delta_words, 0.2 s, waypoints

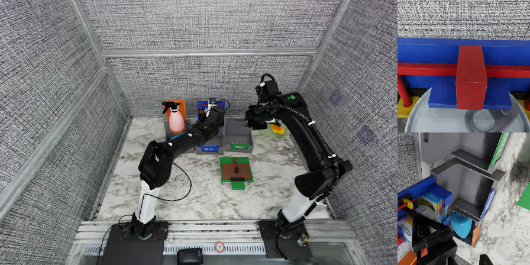R 212 537 528, -27 84 47, 11 51 -85, 25. L 58 612 661, 4 37 93, 100 0 -4, 82. Camera 856, -1 75 66, 100 2 0

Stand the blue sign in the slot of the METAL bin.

R right 0 tipaway 0 open 1 L left 2 down 6 near 6 tipnear 2 cw 1 tipleft 1 close 41
